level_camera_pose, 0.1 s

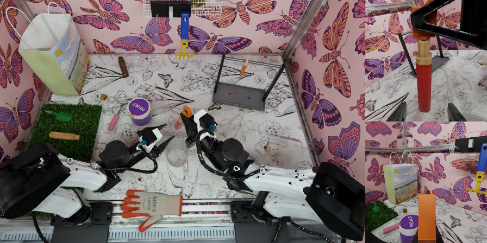R 16 591 342, -62 -16 77, 78 -1 62, 10. L -39 674 323, 79 -1 61, 59 26 -77, 45. Camera 849, 1 88 48, 100 -2 0
R504648336438484577578499562010 L490668331579499561559526423045

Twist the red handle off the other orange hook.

R504649336439486578579499562000 L490669331579500561559526424046
